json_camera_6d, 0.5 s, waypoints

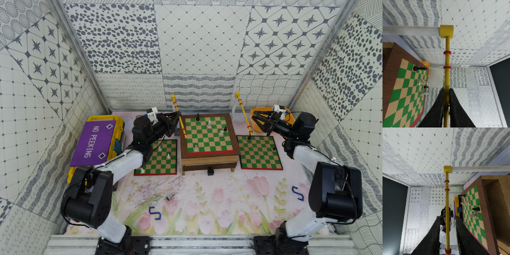R 278 -51 805, -81 -46 37, -1 63 77, 25. L -57 -54 803, 67 -58 46, 0 -63 -78, 8. Camera 879, 1 -63 -78
{"right": {"position": [0.278, -0.051, 0.805], "rotation": [0.590, -0.618, 0.519, -0.015, 0.635, 0.773], "gripper": 0.025}, "left": {"position": [-0.057, -0.054, 0.803], "rotation": [-0.739, -0.523, 0.425, -0.004, -0.626, -0.780], "gripper": 0.008}}

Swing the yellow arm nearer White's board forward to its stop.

{"right": {"position": [0.278, -0.050, 0.806], "rotation": [0.590, -0.619, 0.518, -0.014, 0.633, 0.774], "gripper": 0.026}, "left": {"position": [-0.089, -0.049, 0.799], "rotation": [-0.697, -0.563, 0.444, 0.011, -0.628, -0.778], "gripper": 0.004}}
